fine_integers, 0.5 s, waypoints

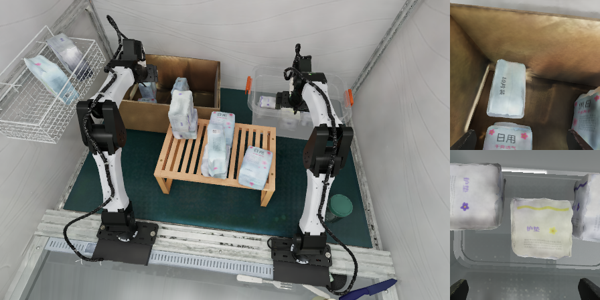R 529 -245 151, 40 1 -92, 2 -100 0, 91. L 595 367 190, 70 14 -70, 19 -98 -1, 78. Camera -167 -34 879, 53 3 -85, 11 -99 3
52920,-24484,15052,-30716,-236,-6371,9089,59488,36667,18985,-28090,-2648,-11752,7787

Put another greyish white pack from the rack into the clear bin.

45399,-9828,29179,-28505,-666,-12992,9200,45918,34654,35144,-24024,-7352,-13409,7798
